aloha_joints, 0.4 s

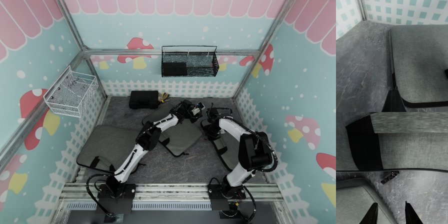R joints 11 96 65 -54 -1 83, 308 -244 72, 9 2 -100, -95 -30 -9, 33. L joints -41 153 130 -5 29 14, 475 -215 89, 26 -87 -42, -96 -29 1, 0. Camera -141 42 896, 63 -2 -78, 0 -100 2
[-0.722, 2.678, 2.261, -0.080, 0.510, 0.248, 0.00, 0.191, 1.679, 1.143, -0.939, -0.011, 1.446, 0.36]

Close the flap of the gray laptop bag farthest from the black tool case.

[-0.722, 2.678, 2.261, -0.083, 0.511, 0.248, 0.00, 0.192, 1.691, 1.133, -0.911, -0.002, 1.592, 0.36]
